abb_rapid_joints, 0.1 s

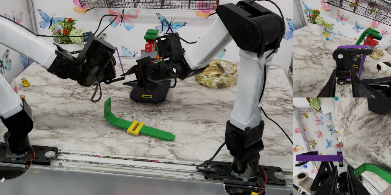R joints 44 91 40 26 -24 90, 254 48 140, 30 88 -38, -29 -30 -91, 23. L joints -63 68 30 4 -59 -46, 261 120 171, 96 0 -29, 9 -96 27, 30. Camera -722 -154 617, 87 12 -48, 14 -99 0
T_ROB_R: MoveAbsJ [43.5,91.2,39.8,25.9,-24.3,89.5], vmax, fine, tool0;
T_ROB_R: g_MoveTo 23.0;
T_ROB_L: MoveAbsJ [-63.4,68.3,29.7,4.3,-58.6,-46.5], vmax, fine, tool0;
T_ROB_L: g_MoveTo 29.8;

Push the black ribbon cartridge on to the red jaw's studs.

T_ROB_R: MoveAbsJ [42.5,87.9,38.5,23.9,-25.6,89.2], vmax, fine, tool0;
T_ROB_R: g_MoveTo 23.2;
T_ROB_L: g_MoveTo 18.5;
